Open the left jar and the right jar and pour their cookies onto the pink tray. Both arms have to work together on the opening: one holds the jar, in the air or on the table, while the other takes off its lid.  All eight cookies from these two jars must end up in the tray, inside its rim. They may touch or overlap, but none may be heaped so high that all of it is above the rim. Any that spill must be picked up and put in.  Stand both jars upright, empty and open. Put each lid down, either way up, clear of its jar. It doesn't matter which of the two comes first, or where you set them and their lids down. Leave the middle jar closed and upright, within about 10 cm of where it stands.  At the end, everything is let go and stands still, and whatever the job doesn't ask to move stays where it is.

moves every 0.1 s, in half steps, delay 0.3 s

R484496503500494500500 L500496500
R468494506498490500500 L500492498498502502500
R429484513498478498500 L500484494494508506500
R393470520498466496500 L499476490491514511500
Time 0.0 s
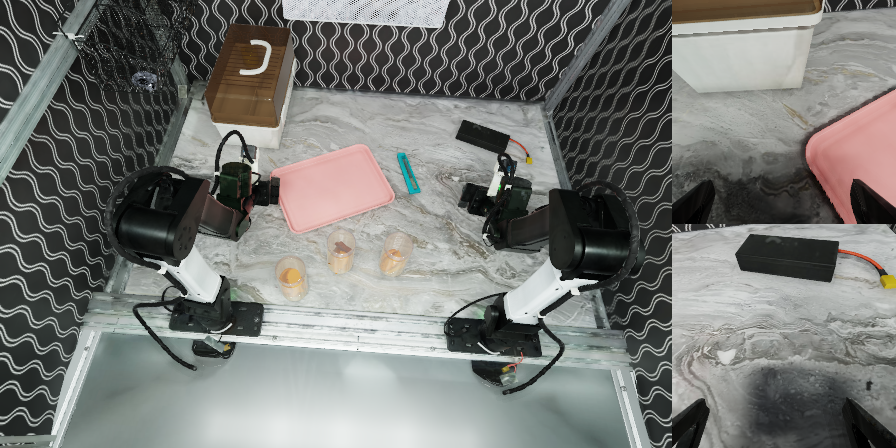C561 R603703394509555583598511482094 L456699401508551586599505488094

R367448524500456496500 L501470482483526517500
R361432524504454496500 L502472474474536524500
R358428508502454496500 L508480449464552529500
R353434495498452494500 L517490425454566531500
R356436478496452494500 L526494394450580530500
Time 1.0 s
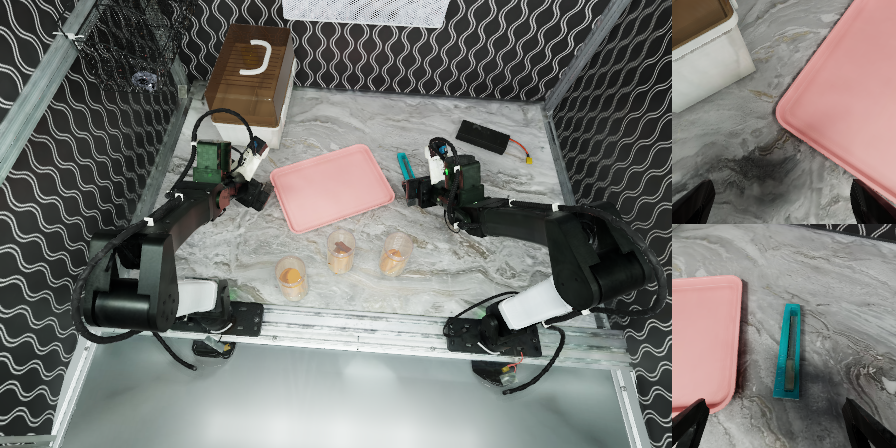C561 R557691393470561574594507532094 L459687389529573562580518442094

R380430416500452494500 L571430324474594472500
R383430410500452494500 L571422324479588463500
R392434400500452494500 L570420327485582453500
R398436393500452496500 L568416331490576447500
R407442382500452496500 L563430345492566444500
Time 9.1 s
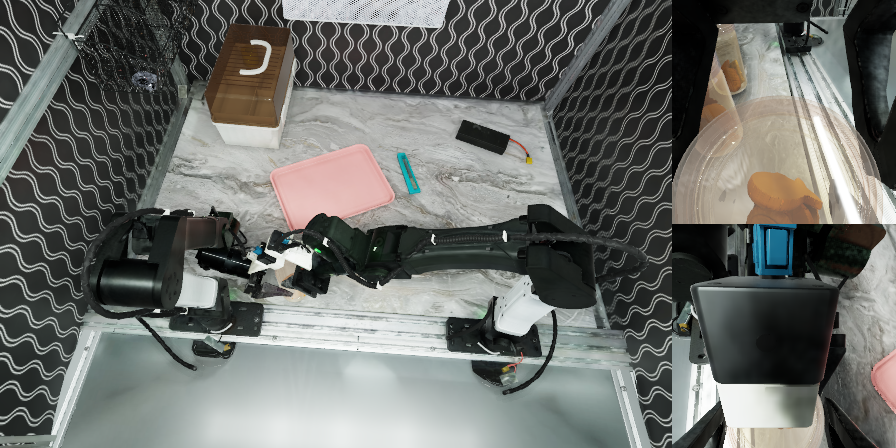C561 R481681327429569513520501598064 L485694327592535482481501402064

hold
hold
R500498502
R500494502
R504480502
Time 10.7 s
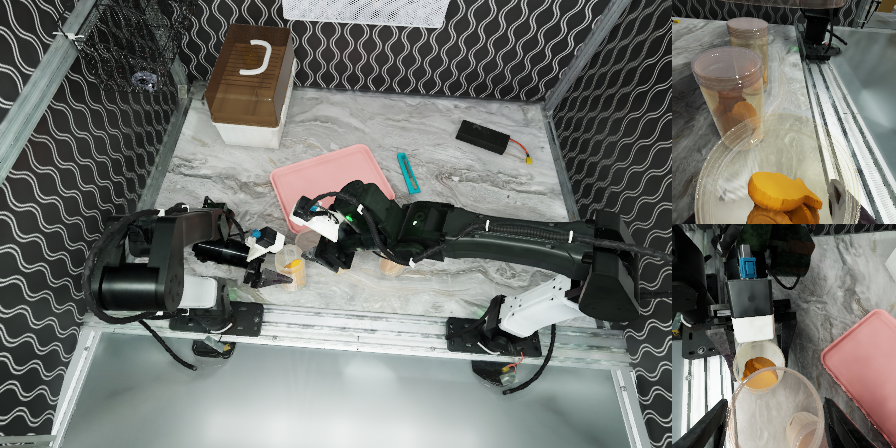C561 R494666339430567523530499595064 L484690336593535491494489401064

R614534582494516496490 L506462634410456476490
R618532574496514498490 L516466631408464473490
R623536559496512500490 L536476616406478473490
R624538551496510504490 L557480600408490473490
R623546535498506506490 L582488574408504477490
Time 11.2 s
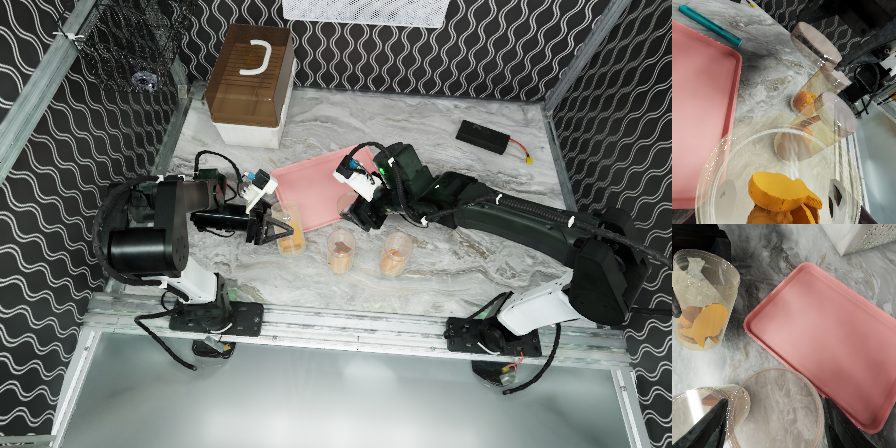C561 R515674365441573536551499586064 L482686360595530504522440423064

R620552521501502508490 L594494557410510478490
R604570496503494510490 L587492540419512484490
R591582479505488512490 L574488529427510487490
R560590464507482514490 L546476531437504491490
R537590461511478515490 L526470532445498494490
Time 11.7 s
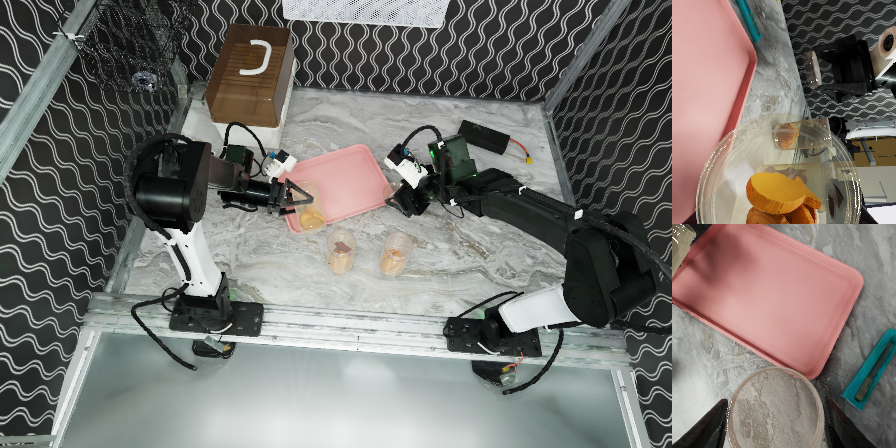C561 R543685378448575542563501577064 L494689374597521491518405476064

R510578469511478513490 L512468531448496498490
R496564476509480511490 L510470527450496498490
R491536487511486511490 L508472525450496500490
R491520493509490511490 L506476524448494500490
R495512488505492510490 L504472526448494502490
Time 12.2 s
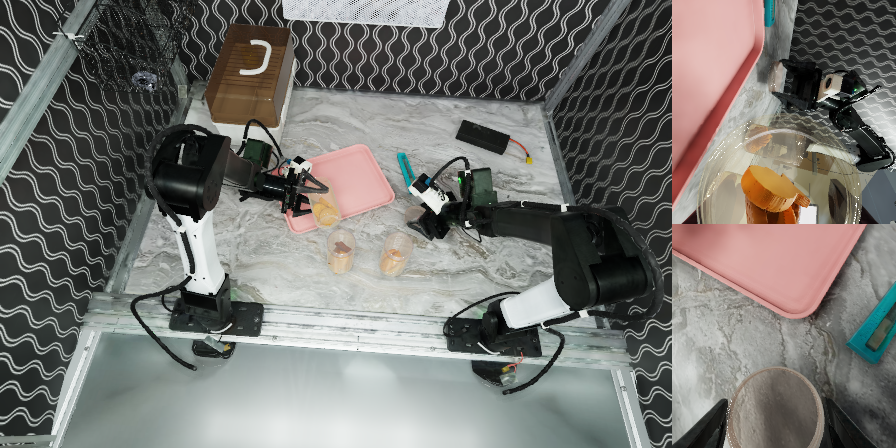C561 R556705373445574539560503580064 L501689377598516484518403518064

R495508484501494508490 L502468528448494502490
R496504478498496506530 L500460532444492502490
R498502474496496506530 L498458530440490502490
R500480472492496507520 L496456528432488503490
R502456472492496507500 L494450532428488503490
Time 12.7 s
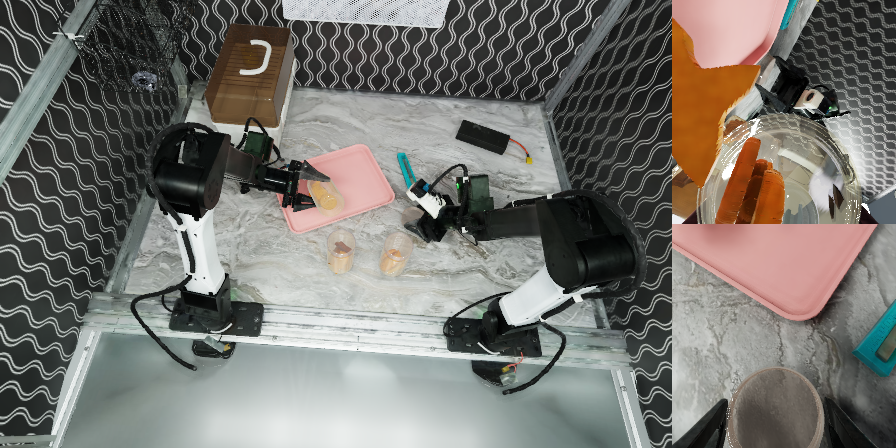C561 R555708375442570542558499582069 L502686381598515484521416550064

R517426465492490507500 L492446535426486505490
R533404461493484509500 L488444533424486505490
R539404433489466515500 L488454523426486503490
R533416399483448519500 L487458515430486503490
R490426362482428529500 L491464509448490502490
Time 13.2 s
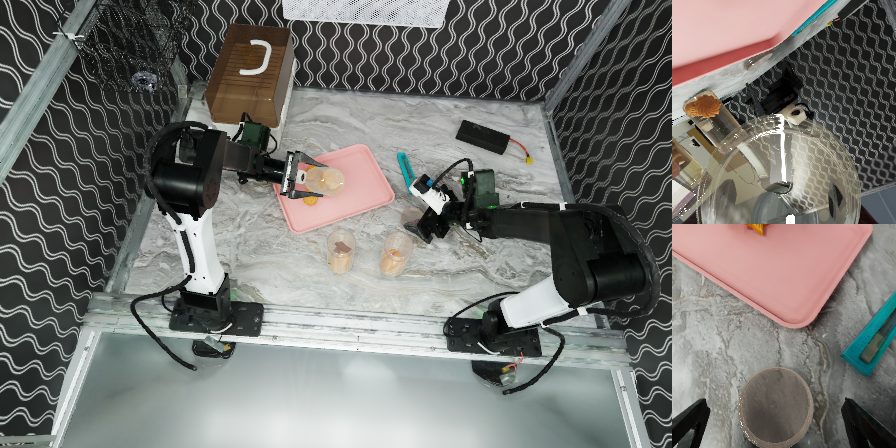C561 R557700376442569543557497582093 L501682386598514487519448583064

R450422339485414539500 L494468506464494499490
R413426328491408549500 L498472504482496497490
R400428331496410554500 L498472506494498496490
R407446352496426550500 L498472504
R425458379493442545500 L498474504506500496490
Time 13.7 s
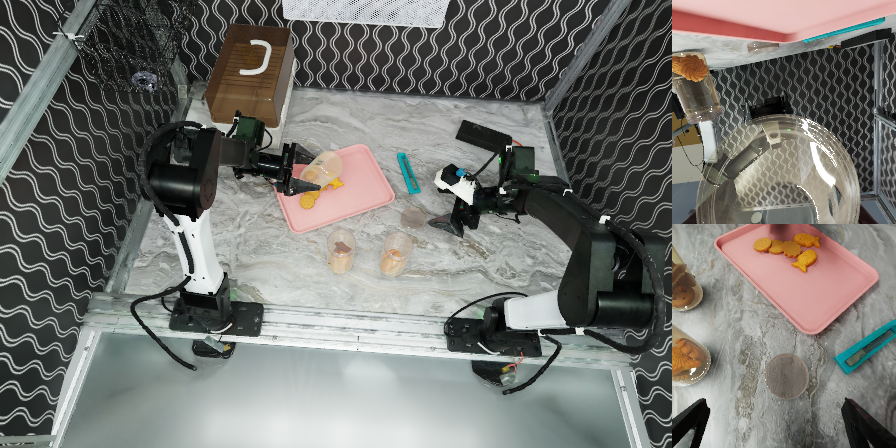C561 R562683366426564523530500595093 L499680388598514489513485598064

R456466419492466535500 L498474504508500495490
R476474444490482527500 L498474504508500495490
R489478461487494519500 L500474504508500495490
R492482467485498517500 L500474504510500495490
R494484468483500513500 L500474504510500495490
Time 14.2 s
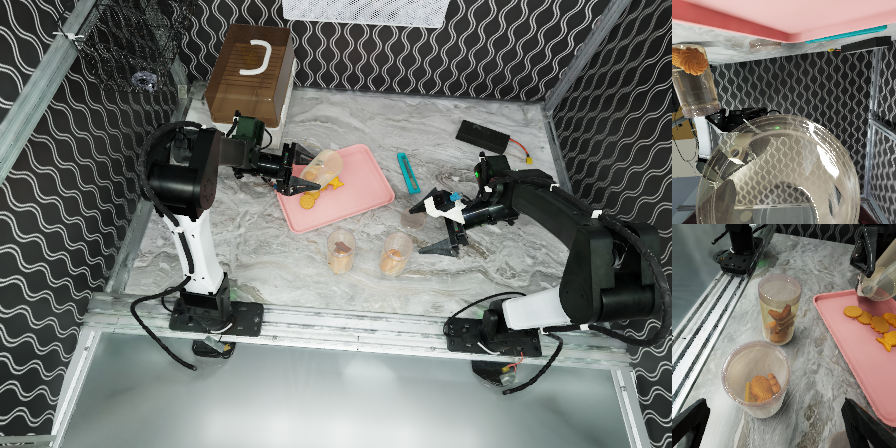C561 R548677347413548491488497599093 L499680388599514489512489599064

R494486468483500513500 L498476502510502495490
R494486468483500513500 L500476502510502495490
R496486468483500513500 L500476504510502495490
R496486468483500511500 L501476508512500495490
R496488468483500511500 L501474508512500495490
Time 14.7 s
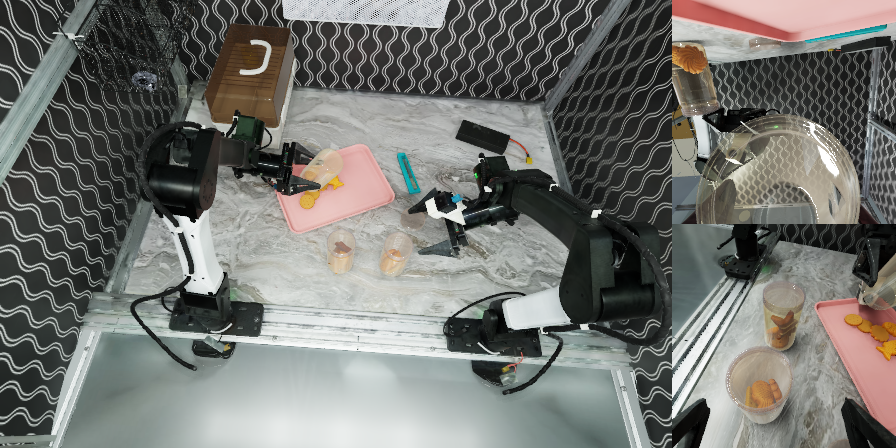C561 R548676347412546490487495599093 L499680388599513490512490599064

R496488468481500511500 L501474508512502495490
R496488468483500511500 L500476506512502495490
R496488468481500511500 L500476506512502495490
R496488468481500511500 L501476508512500495490
R496488468481500511500 L501476508512500495490
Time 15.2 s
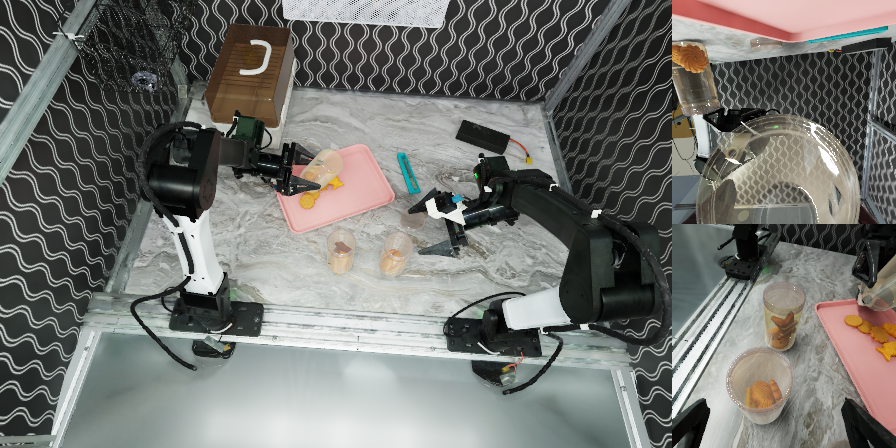C561 R548676347412546490486495599093 L499680388599514489512491599064

R496488470481500511500 L501476508512500495490
R496488470481500511500 L500478506512502495490
R494488470483502511500 L500478504512502495490
R494486470483502511500 L500478504512502495490
R494486472483502511500 L500476506512500495490
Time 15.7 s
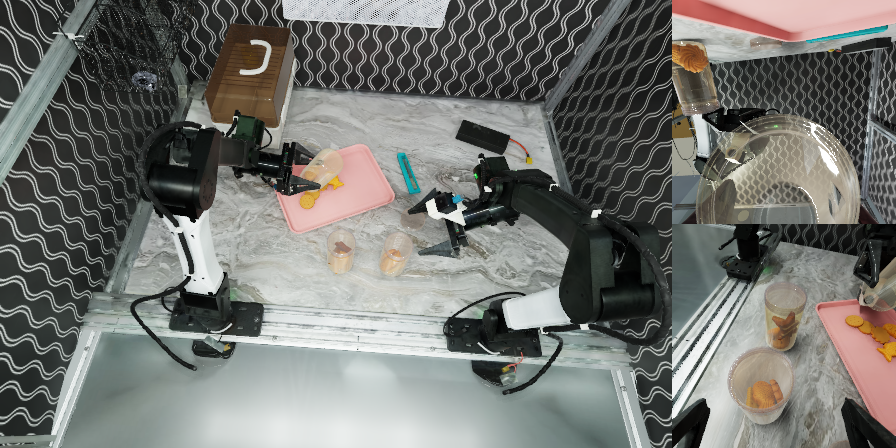C561 R548676346412546490486495599093 L499680388599514489512491599064

R496486470483500511500 L501476508512500495490
R496486470483500511500 L500476506512500495490
R496486470483500511500 L500478504512502495490
R496486470483502511500 L498478504510502495490
R496486470483502511500 L500478504510502495490
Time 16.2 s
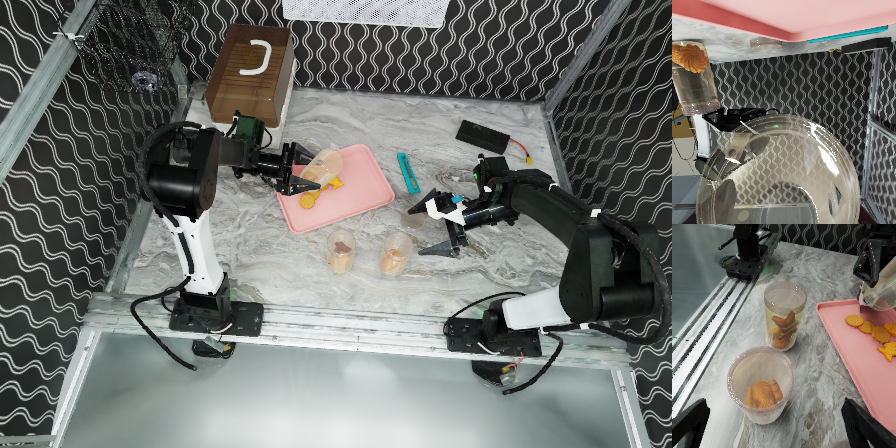C561 R548676347412546490486495599093 L499680388599513490512491599064

R496488472483502511500 L500476506512500495490
R496490472485500509500 L501476508512500495490
R496492474485500509500 L501476508512500495490
R498492474484500507500 L500476504512502495490
R498492474484502507500 L500478504510502495490
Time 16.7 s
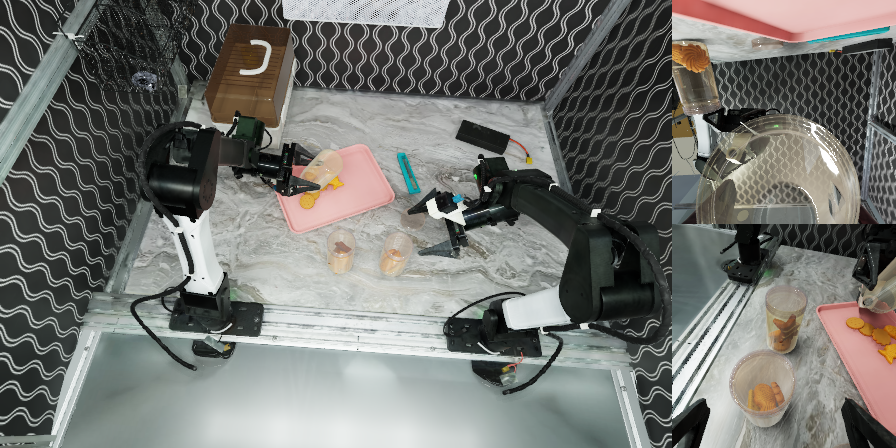C561 R547675346411545489486496599093 L499680388598514489512491599064

R498492476486502507500 L500478504512502495490
R498492476486502507500 L500476506512500495490
R496492476486502507500 L501476508512500495490
R496492476486502507500 L501476508512500495490
R498492476486502507500 L500476506512502495490
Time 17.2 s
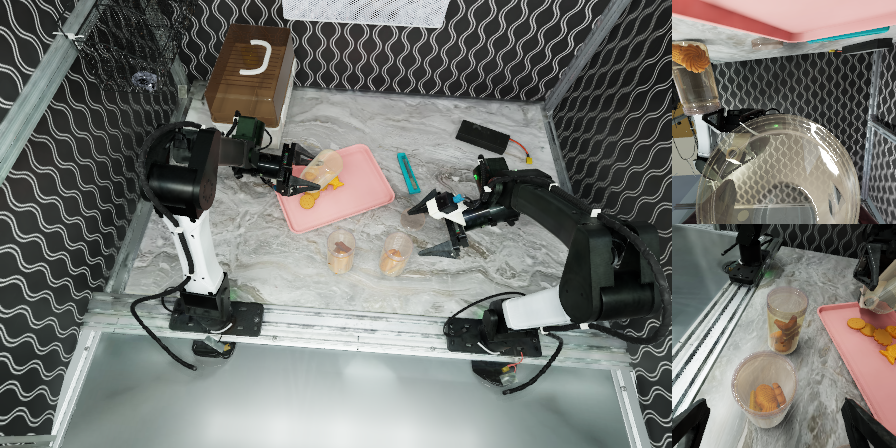C561 R547675346411544489486497599093 L499680387598514489512491599064

R498492476486500507500 L500478504510502495490
R498492476486500507500 L500476504512502495490
R496492476486500507500 L501476508512500495490
R496492478486502507500 L501476508514500493490
R496492478486502507500 L501476508512500495490
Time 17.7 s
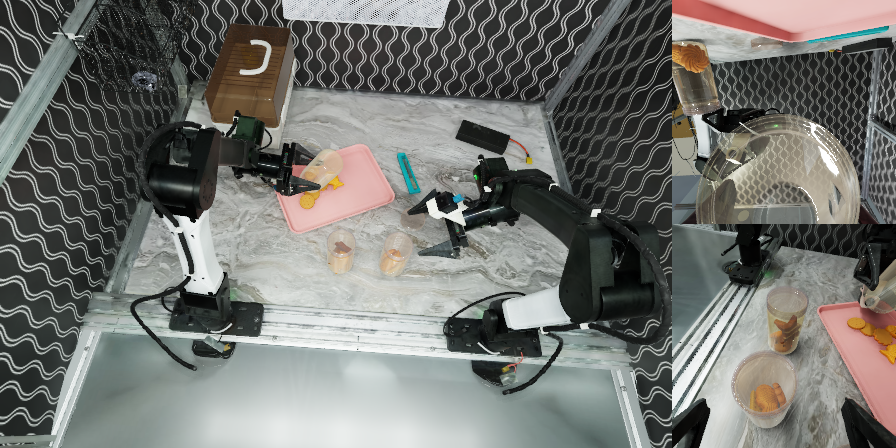C561 R547675346411544489486497599093 L499680388598514489512491599064

R496492478488502507500 L500476504512502495490
R496492478488502507500 L500476504510502495490
R498492478488500507500 L500474506512502495490
R498492476488500507500 L501474508514502495490
R498492476486500507500 L501474510514502495490
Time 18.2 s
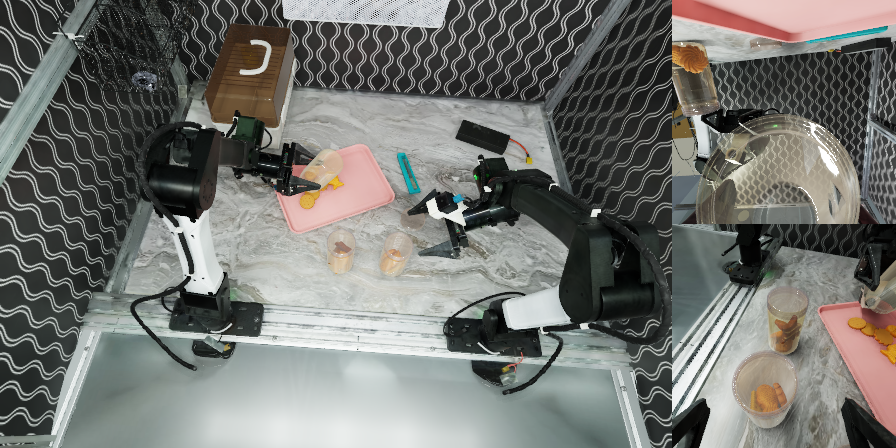C561 R547675346411544489486497599093 L499680388599513490512491599064

R496492476486502507500 L501474510514500495490
R496492476486502507500 L501474510514500493490
R496492478488502507500 L501476508512500495490
R496492478488500507500 L500476506512502495490
R498492476488500507500 L500476504510502495490
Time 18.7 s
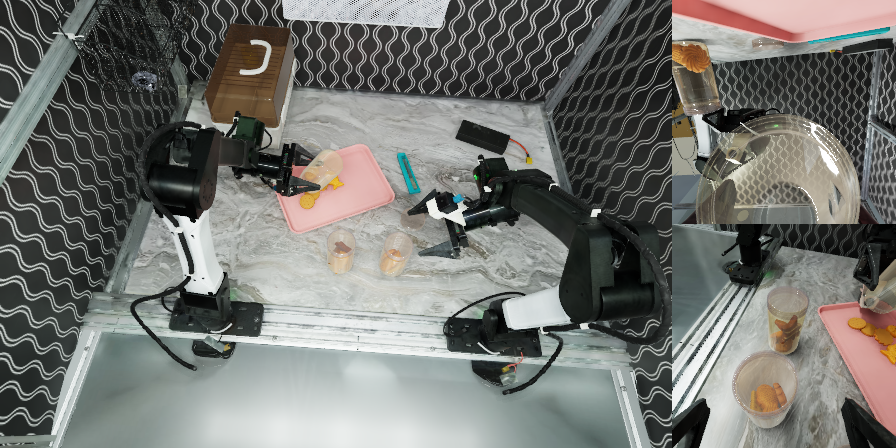C561 R547675346411544489486497599093 L499680388598514489512491599064

R498492476486500507500 L500476506512502495490
R496492476486500507500 L501476508512500495490
R496492476486502507500 L501474508514500495490
R496492478486502507500 L501474508514500495490
R496492478488502507500 L500476506512502495490
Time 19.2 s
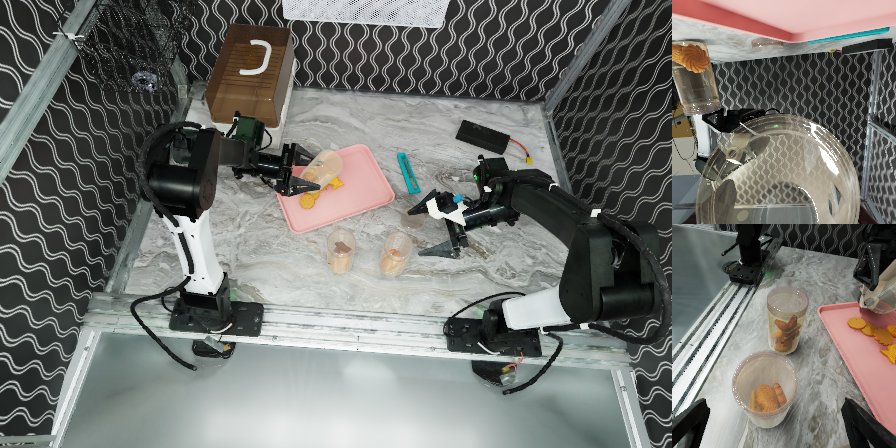C561 R547675346411544489486497599093 L499680387598514489512492599064

R496492478488500507500 L500476504510502495490
R498492478488500507500 L500476504510502495490
R498492476488500507500 L501476508512500495490
R498492476486502507500 L501476508514500495490
R496492478486502507500 L501476508514500495490
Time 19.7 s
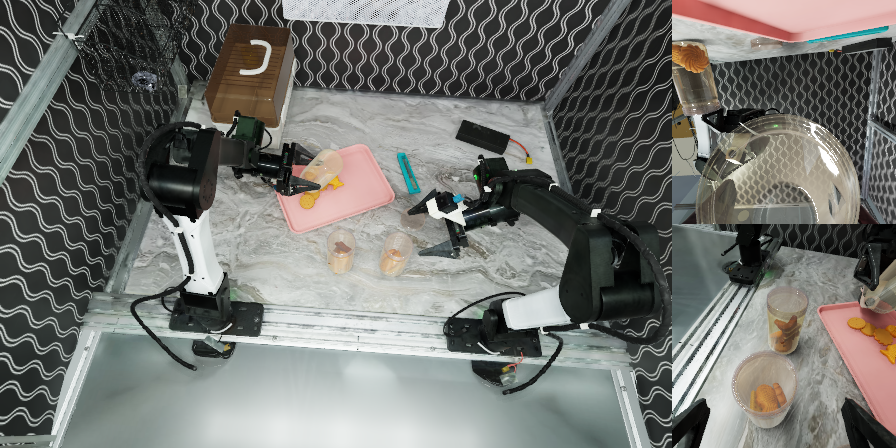C561 R547675346411544489486497599093 L499680388599514489512491599064

R496492478486502507500 L500476506512502495490
R498492478486502507500 L498478504510502495490
R496492476486500507500 L500478504510502495490
R496492478488500507500 L500476506512500495490
R498492478488502507500 L501476508512500495490
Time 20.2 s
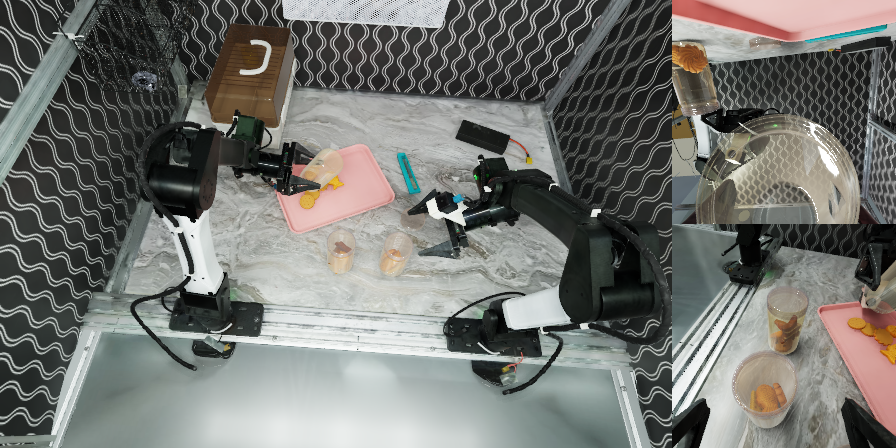C561 R547675346411544489486497599093 L499680388599513490512491599064

R498492478488502507500 L501476508512500495490
R496492478488500507500 L500478506512502495490
R496492476488500507500 L500478504510502495490
R496492478488502507500 L500478504512502495490
R496492476486502507500 L500476506512500495490
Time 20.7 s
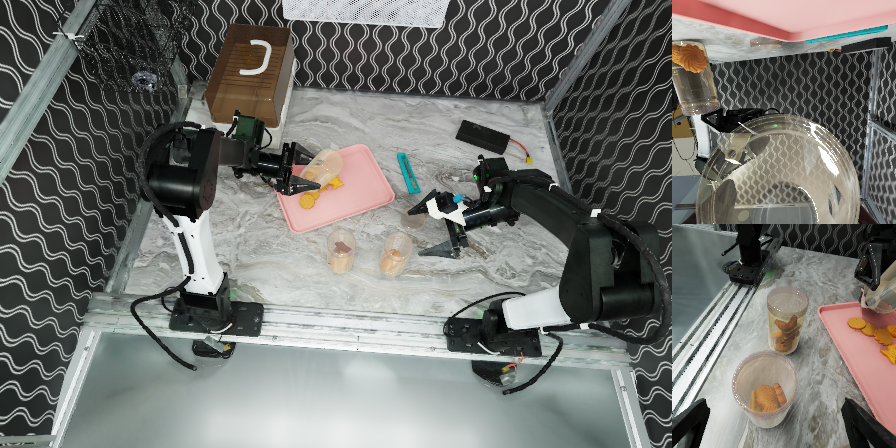C561 R547675346411544489486497599093 L499680388599513490512491599064

R496492476486500507500 L501476508512500495490
R498492476488500507500 L501476508512500495490
R498492476488500507500 L500478504512502495490
R498492476486500507500 L498478504510502495490
R498492476486502507500 L498478504510502495490
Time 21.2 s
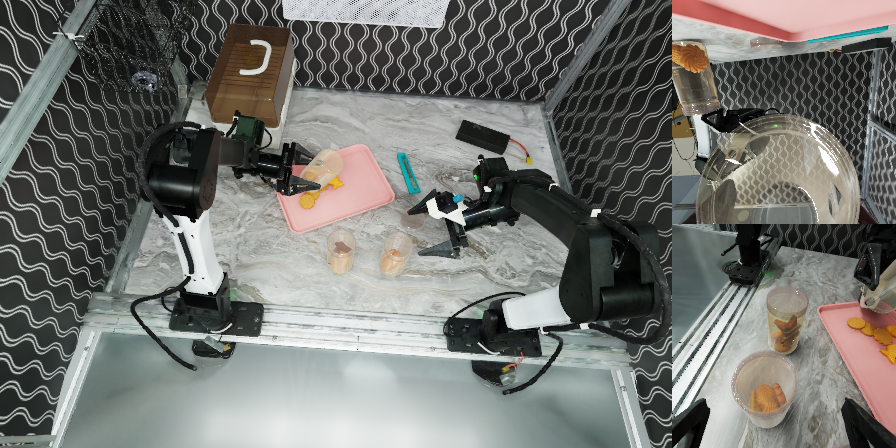C561 R547675346411544489486497599093 L499680388599513490512491599064

R496492476486502507500 L500476506512500495490
R496492478486502507500 L501476510514500495490
R496492478488502507500 L501476508512500495490
R498492478488502507500 L500476506512500495490
R498492478488500507500 L500478504510502495490
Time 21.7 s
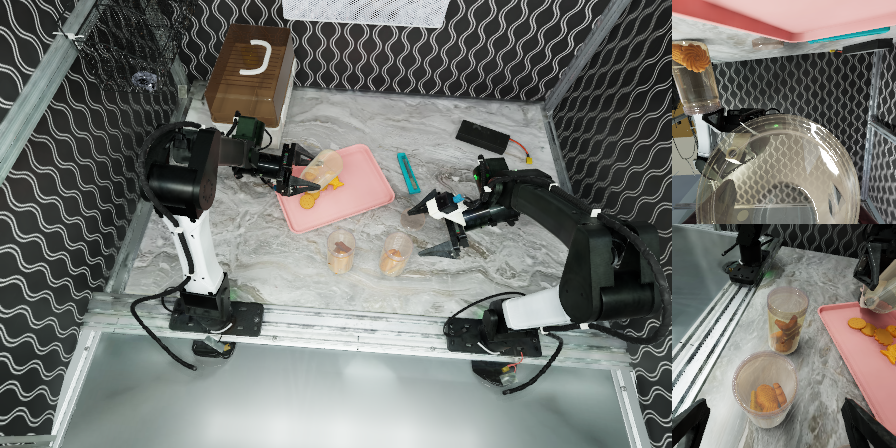C561 R547675346411544489486497599093 L499680388598514489512491599064

R498492476486500507500 L500478504510502495490
R496492476486500507500 L500478504510502495490
R496492478486502507500 L500476506512500495490
R496492478486502507500 L501476508512500495490
R496492478488502507500 L501476508512500495490
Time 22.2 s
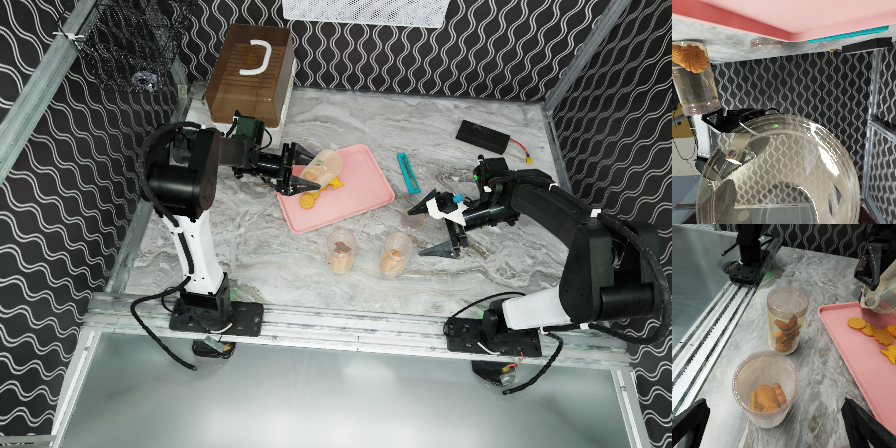C561 R547675346411544489486497599093 L499680388599514489512491599064

R496492478488502507500 L500476506512502495490
R496492478488500507500 L500478504510502495490
R498492476486500507500 L500478504512502495490
R498492476486500507500 L501476508512500495490
R498492476486500507500 L501476508514500495490
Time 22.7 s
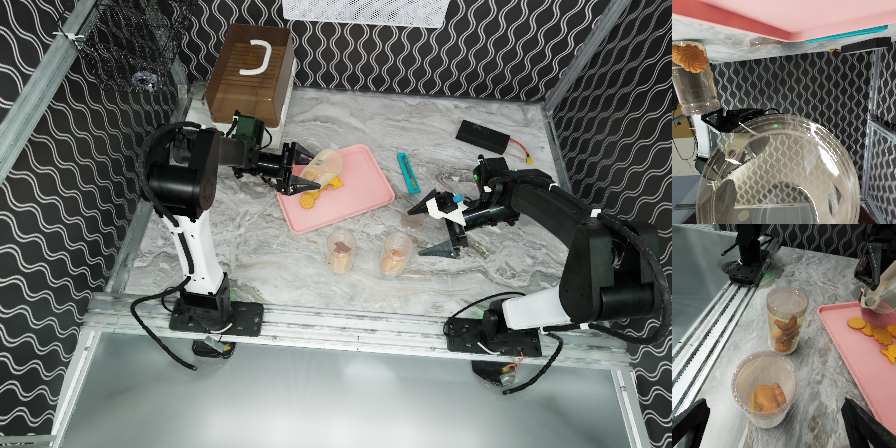C561 R547675346411544489486497599093 L499680388599513489512491599064

R496492478486502507500 L501476508512500495490
R496492478486502507500 L500478504512502495490
R496492478488502507500 L498478504510502495490
R496492478488502507500 L500478504510502495490
R496492478488502507500 L500476506512500495490
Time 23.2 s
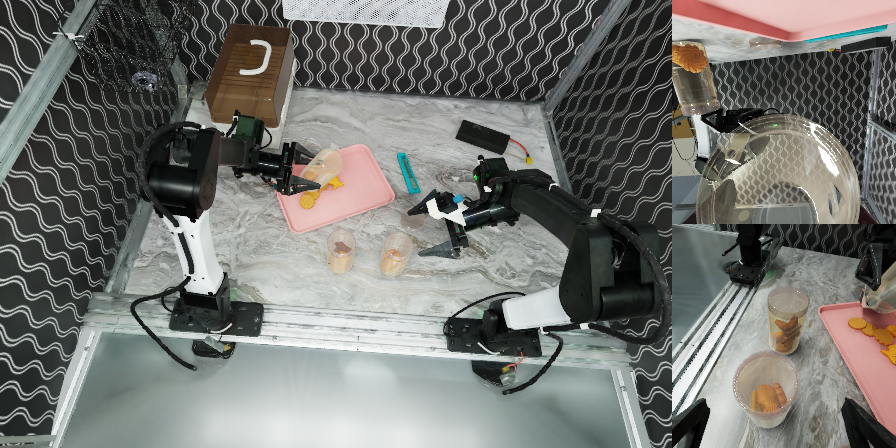C561 R547675346411544489486497599093 L499679388599513490512490599064

R496492476488500507500 L501476508512500495490
R498492476488500507500 L501476508512500495490
R498492476486500507500 L500478504512502495490
R498492476486500507500 L500478504510502495490
R496492476486502507500 L500478504512502495490
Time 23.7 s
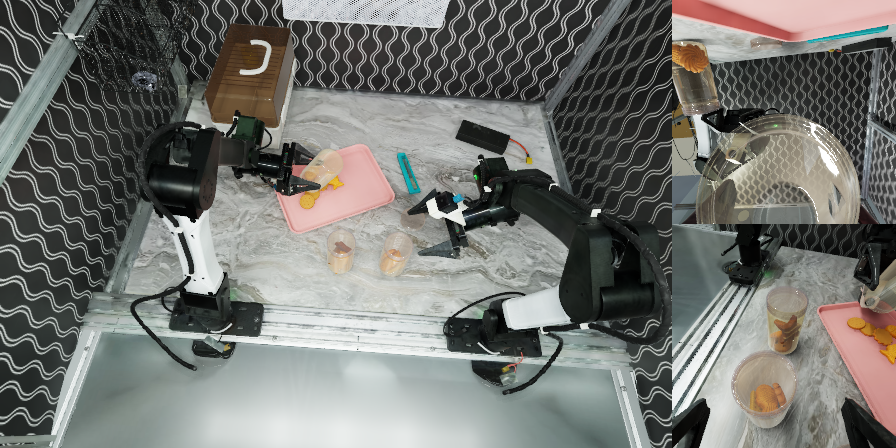C561 R547675346411544489486497599093 L499680388599513489512491599064

R496492478486502507500 L500476506512500495490
R496492478488502507500 L501476508512500495490
R496492478488500507500 L501476508512500495490
R496492478488500507500 L500476506512502495490
R498492476488500507500 L500478504510502495490
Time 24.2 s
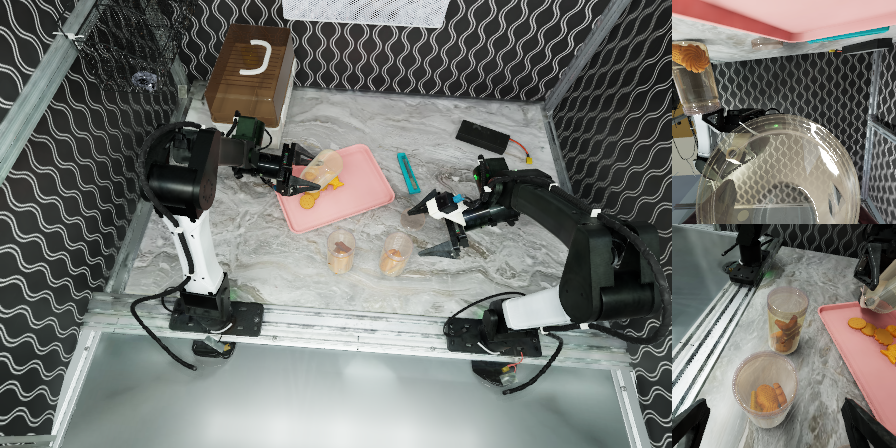C561 R547675346411544489486497599093 L499680388599514489512491599064

R498492476488500507500 L498478504512502495490
R496492476486502507500 L500476506512500495490
R496492476486502507500 L501476508512500495490
R498492478486502507500 L501476508512500495490
R498492476488500507500 L500476506512502495490
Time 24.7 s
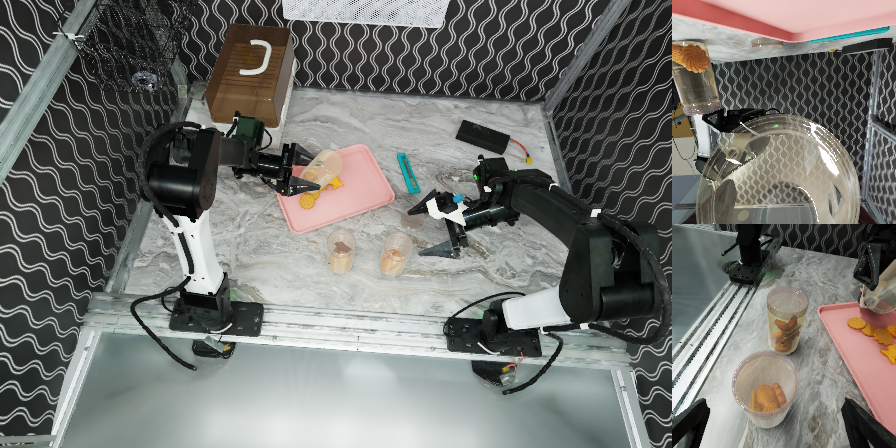C561 R547675346411544489486497599093 L499680387598514489512491599064

R496492476488500507500 L500476504510502495490
R496492476486500507500 L500476506512502495490
R498492476486502507500 L501476508512500495490
R498492478488502507500 L501474510514500495490
R496492476488500507500 L501476508514500495490
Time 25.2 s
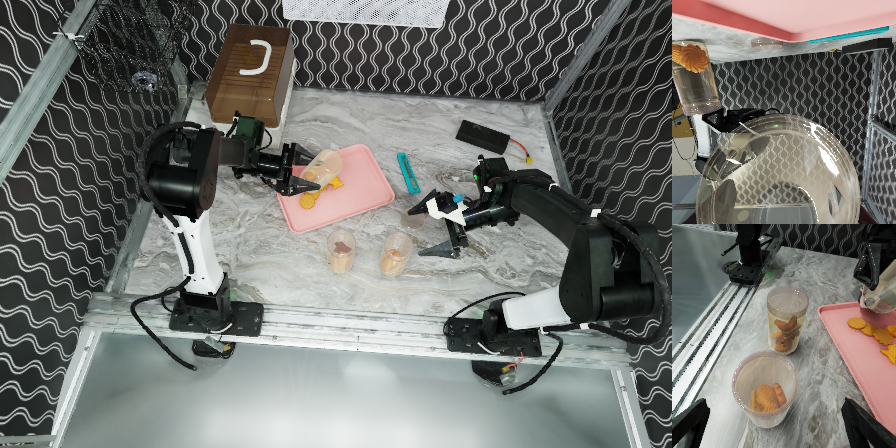C561 R547675346411544489486497599093 L499680388599514489512491599064

R496492476488500507500 L500476506512502495490
R498492476488500507500 L498478504510502495490
R498492478488500507500 L500476506512502495490
R496492476486502507500 L501476508512500495490
R496492476486502507500 L501476510512500493490
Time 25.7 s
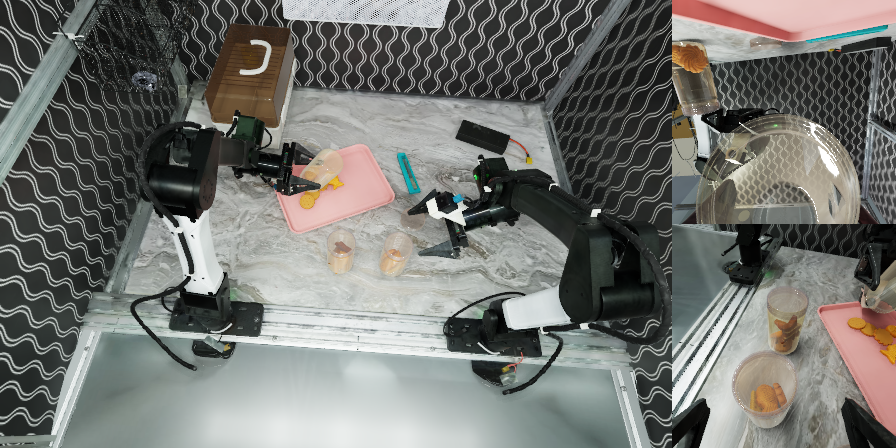C561 R547675346411544489486497599093 L499680388599514489512491599064

R498492478486502507500 L501476508512500495490
R498492478488500507500 L500478504512502495490
R496492476488500507500 L498478502510502495490
R496492478488502507500 L500478504510502495490
R496492478486502507500 L500476506512500495490
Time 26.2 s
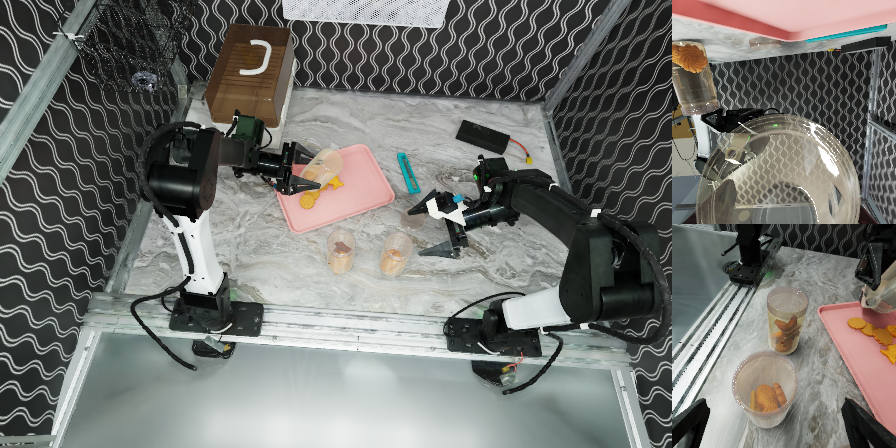C561 R547675346411544489486497599093 L499679388599513490512490599064

R498492476488500507500 L501476510514500493490
R498492476486500507500 L501476508512500495490
R498492476486500507500 L500476506512502495490
R496492476486502507500 L500476504510502495490
R496492478486502507500 L500476504510502495490
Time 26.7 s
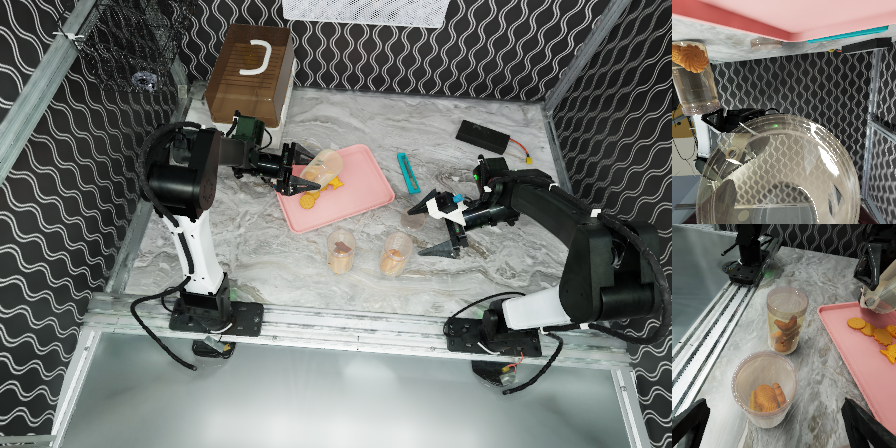C561 R547675346411544489486497599093 L499680388599513490512491599064

R496492478488502507500 L501476508512500495490
R496492478488502507500 L501474508514500495490
R496492478488500507500 L501476508514502495490
R498492476486500507500 L500476506512502495490
R498492476486500507500 L500476506512502495490
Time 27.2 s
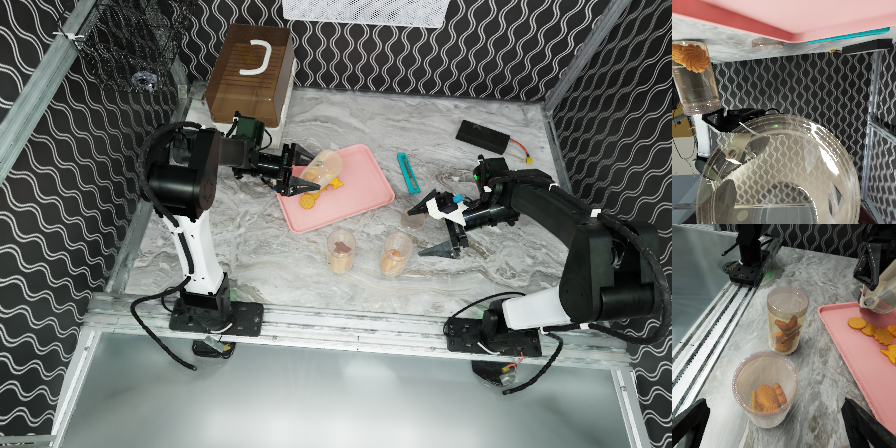C561 R547675346411544489486497599093 L499680388599514489512491599064

R498492476486502507500 L501476508512500495490
R496492478488502507500 L501476510512500495490
R496492478488502507500 L501476508512500495490
R496492478488502507500 L500476506512502495490
R498492476486500507500 L500476504512502495490
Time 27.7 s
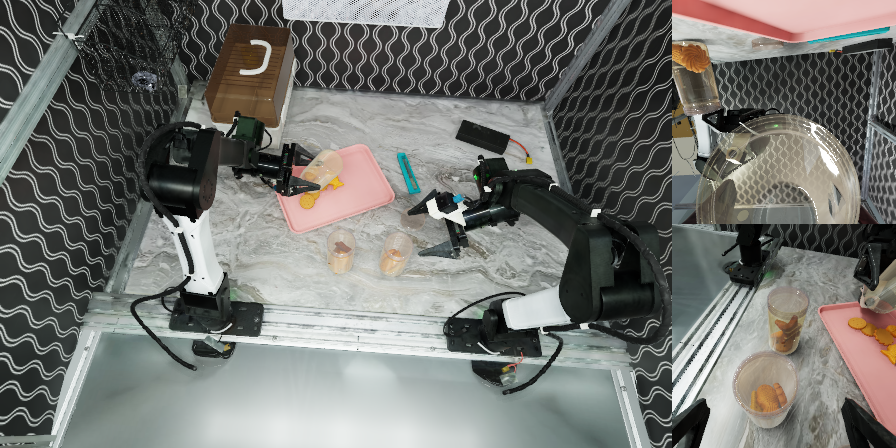C561 R547675346411544489486497599093 L499680388599514489512491599064

R498492476486500507500 L500476506512502495490
R498492476486500507500 L501476508512500495490
R496492478486502507500 L501476508512500495490
R496492478488502507500 L501476508512500495490
R496492478488502507500 L500476506512502495490
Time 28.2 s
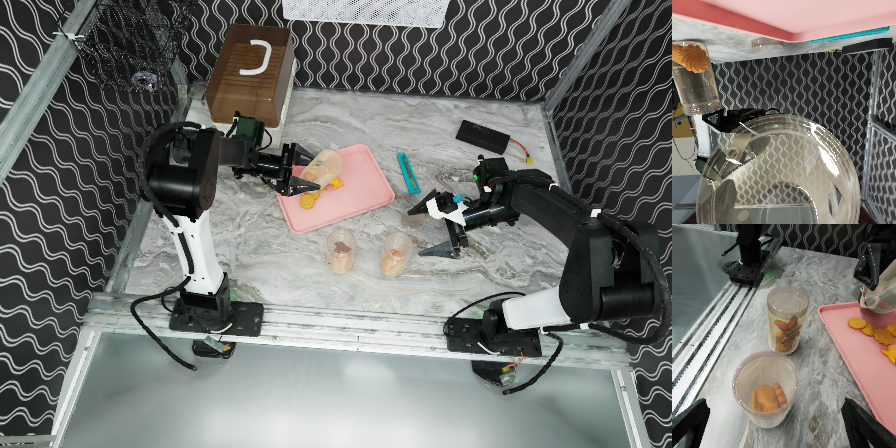C561 R547675346411544489486497599093 L499680387598514489512491599064

R496492478488502507500 L500478504510502495490
R498492478488500507500 L500476506512502495490
R498492476488500507500 L501476508512500495490
R498492476486500507500 L501476508514500495490
R498492476486502507500 L501476508512500495490
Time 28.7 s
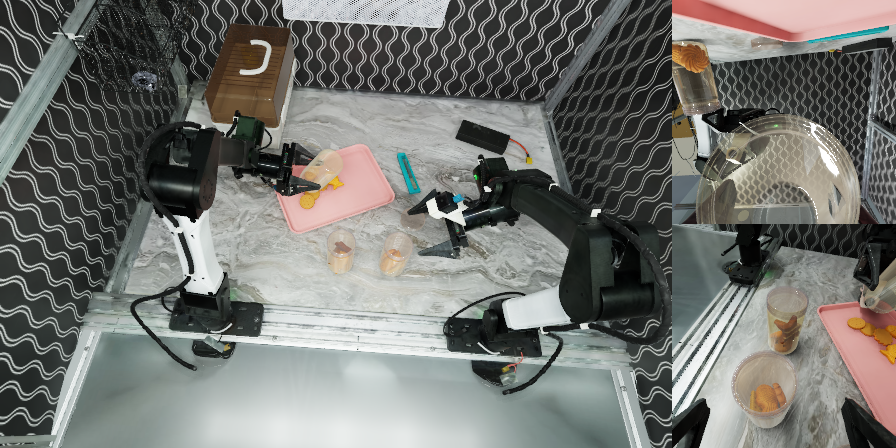C561 R547675346411544489486497599093 L499680388598514489512491599064

R496492478486502507500 L500476506512502495490
R496492478486502507500 L500478504510502495490
R496492478486502507500 L500478504512502495490
R496492478488502507500 L501476508512500495490
R498492478488500507500 L501476508512500495490
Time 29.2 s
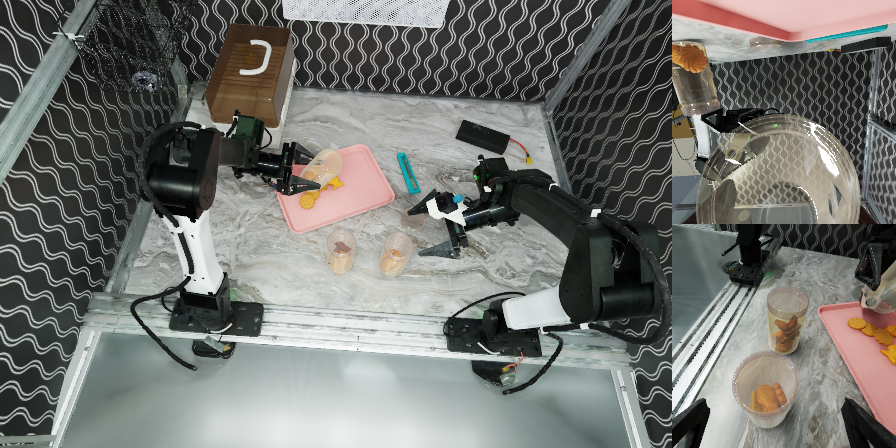C561 R547675346411544489486497599093 L499680388599513489512491599064

R498492476488500507500 L501476508512500495490
R498492476488500507500 L500478504512502495490
R498492478486502507500 L500478504510502495490
R496492478486502507500 L500478504510502495490
R496492478486502507500 L500476506512500495490
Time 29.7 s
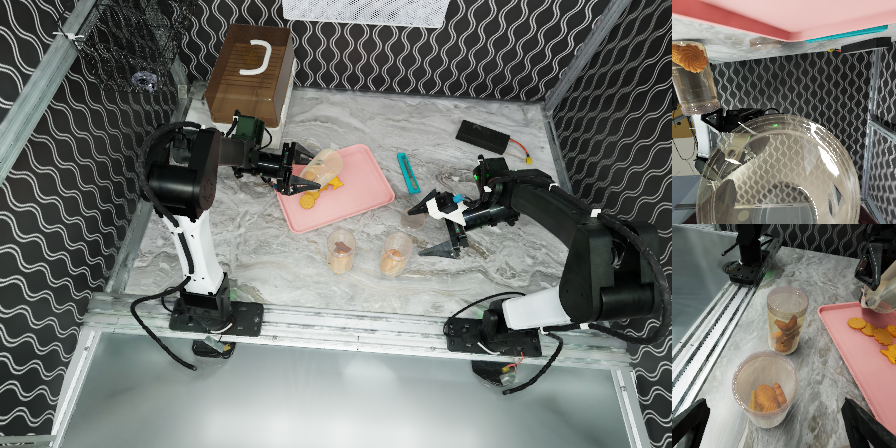C561 R547675346411544489486497599093 L499679388599513490512491599064

R498492478486502507500 L501476508512500495490
R498492478486502507500 L501476508512500495490
R496492478488500507500 L500478504512502495490
R496492478488500507500 L500478504512502495490
R498492478486502507500 L500478504512502495490
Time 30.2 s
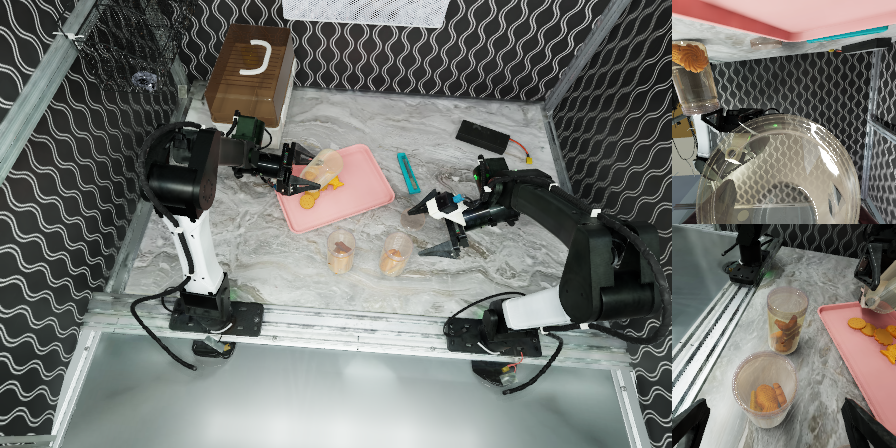C561 R547675346411544489486497599093 L499680388599513490512491599064

R498492478486502507500 L500476506512502495490
R496492478488502507500 L501476508512500495490
R496492478488500507500 L501476508512500495490
R498492478486502507500 L501476508512500495490
R498492476486500507500 L500476506512502495490
